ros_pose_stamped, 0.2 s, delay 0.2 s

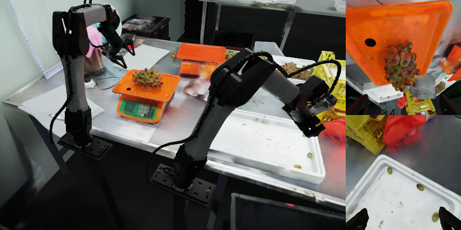R 378 -557 169, 48 -47 -74, -77 -63 -9, 93. L 407 247 250, 25 -37 -89, 97 11 23, 93. Camera -364 -346 731, 68 32 -66, 42 -91 0
right_pose: {position: {x: 0.3778, y: -0.5571, z: 0.1686}, orientation: {x: 0.836, y: -0.415, z: 0.341, w: 0.113}}
right_gripper: {position: 0.0928}
left_pose: {position: {x: 0.4074, y: 0.2474, z: 0.2495}, orientation: {x: 0.663, y: 0.712, z: -0.051, w: 0.226}}
left_gripper: {position: 0.0932}

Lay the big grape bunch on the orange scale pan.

finished: true
